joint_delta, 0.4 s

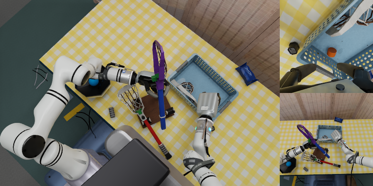R joints 66 -82 15 -83 -31 44 -73, 546 -126 140, 26 -19 -95, 75 65 8, 36, tips -10 71 129, -9 130 136, -15 89 80, -33 88 75, -52 93 72. L joints -71 -93 34 -55 75 91 241, 402 47 281, -48 -80 37, 84 -53 -6, 20, tips -7 79 128, -5 124 136, 5 90 80, 22 91 75, 41 97 72. Camera 210 -18 1110, 17 16 -97, 67 -74 0

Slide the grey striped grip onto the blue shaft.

R486594494362452494500508t500500500i500500500r500500500 L561456489571478521563480t500499500i500500500
